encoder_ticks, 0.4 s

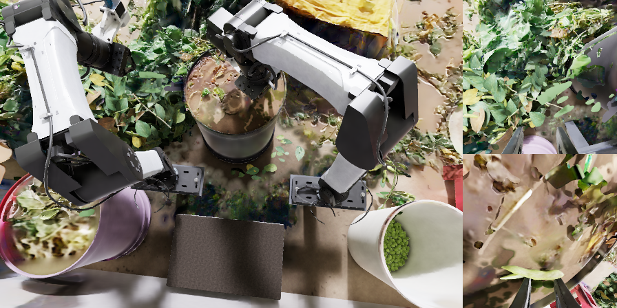R joints 49 101 87 -80 15 -1, 236 -27 337, 15 -22 -96, 75 -61 26, 25. L joints 29 74 71 -71 15 43, 248 318 389, 35 -10 -93, -27 -96 0, 36. Camera -83 -1 923, 23 7 -97, 9 -99 -5
2604,3201,3040,1140,2222,2035,25,2384,2895,2858,1236,2219,2532,36

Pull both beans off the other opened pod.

2519,3181,3026,1168,2063,1940,23,2384,2895,2858,1236,2219,2532,36
